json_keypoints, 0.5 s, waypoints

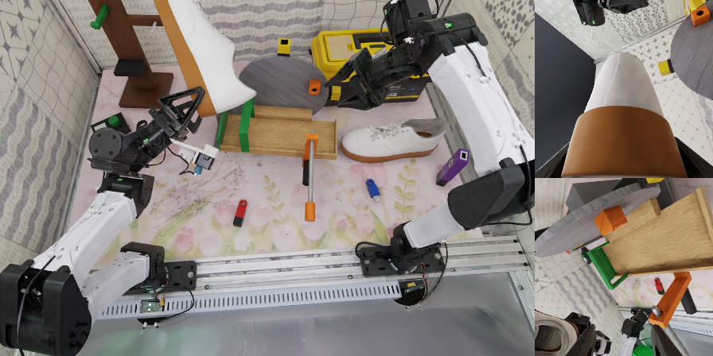R 287 -146 309, 26 63 -74, -55 -53 -64, 50. L 257 134 351, 52 -80 30, 52 2 -85, 78. Camera -192 26 833, 48 -2 -88, -7 -100 -2
{"right": {"points": [255.8, -221.0, 396.9, 306.2, -127.3, 331.2, 267.5, -164.4, 286.0]}, "left": {"points": [194.3, 230.3, 315.3, 282.3, 135.4, 309.1, 231.1, 133.0, 392.5]}}

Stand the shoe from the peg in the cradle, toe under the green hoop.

{"right": {"points": [246.5, -100.6, 437.9, 286.0, 10.4, 396.1, 231.4, -7.0, 356.5]}, "left": {"points": [194.4, 230.4, 315.3, 271.9, 135.1, 326.4, 242.0, 133.6, 375.3]}}
